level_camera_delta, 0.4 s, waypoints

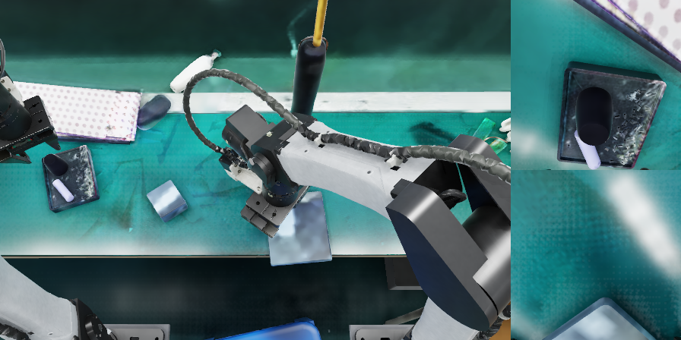R 32 707 232, 0 100 0, 60 0 80, 85. L -366 627 306, 0 100 -2, 87 1 49, 48. Camera 720, -1 92 40, 100 1 0

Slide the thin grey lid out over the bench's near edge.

R519497487498500498499 L500500500500500500499
